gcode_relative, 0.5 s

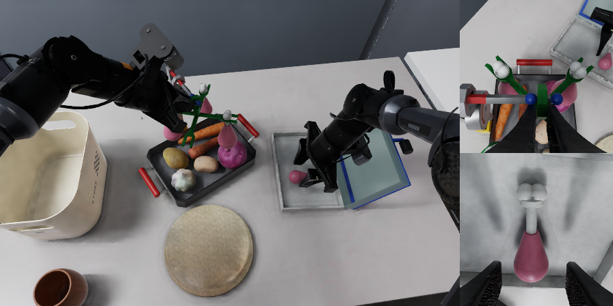R 358 -239 46, 0 31 -95, -100 4 1, 51. L 435 -1 227, 31 -63 -71, -89 -45 1, 8. Camera 60 -30 639, 53 -7 -85, -14 -99 0

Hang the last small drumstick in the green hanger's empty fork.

T1 G91 G1 X0.5 Y2.8 Z-13.6 A0.0 B0.0 C0.0 S52.2
T2 G91 G1 X0.0 Y0.0 Z0.0 A0.0 B0.0 C0.0 S0.0
